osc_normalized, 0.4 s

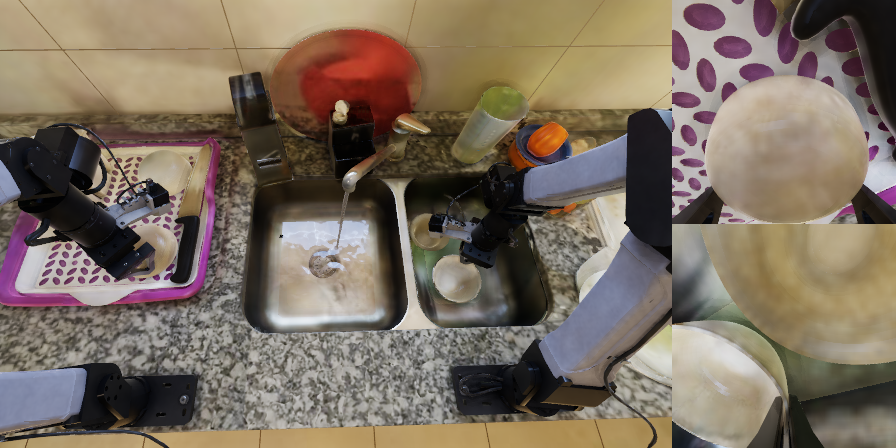R 256 -327 51, -15 7 -99, 86 -48 -16, 5. L 236 349 194, -6 3 -100, -62 -78 2, 90. Camera 51 -11 710, 42 -2 -91, -3 -100 1

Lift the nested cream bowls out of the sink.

[-0.064, 0.035, 0.292, 0.095, -0.048, 0.131, 1.00, 0.000, 0.003, 0.004, 0.000, -0.011, -0.008, -1.00]
